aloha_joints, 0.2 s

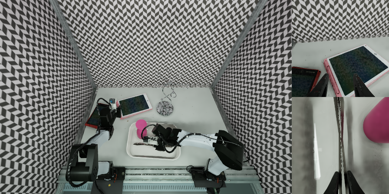R joints 59 94 53 -24 -9 -25, 163 21 50, 7 43 -90, 100 -7 5, 14. L joints 0 78 30 33 7 3, 404 281 174, 95 -13 -28, -14 -99 0, 39. Camera -108 69 910, 63 1 -78, 0 -100 -1
[-0.007, 1.356, 0.522, 0.569, 0.116, 0.057, 0.43, 1.034, 1.647, 0.932, -0.420, -0.159, -0.441, 0.15]

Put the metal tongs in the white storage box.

[-0.007, 1.356, 0.522, 0.569, 0.116, 0.057, 0.44, 1.031, 1.666, 0.897, -0.392, -0.185, -0.442, 0.00]
